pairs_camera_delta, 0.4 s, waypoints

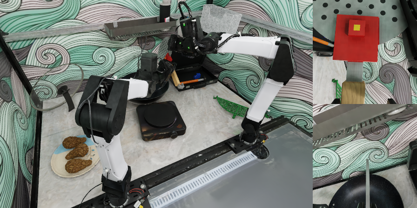R 67 -290 836, -44 -32 84, 88 4 47, 4. L 70 -164 801, 57 -41 71, 40 -62 -68, 46. Camera 665, -1 -77 -64

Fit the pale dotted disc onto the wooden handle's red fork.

R: position x=-7 y=+5 z=-5 rotation rx=-0.5 ry=-1.1 rz=-1.1 grip=-4 | L: position x=-6 y=+0 z=+4 rotation rx=-0.3 ry=-1.1 rz=-0.5 grip=+1
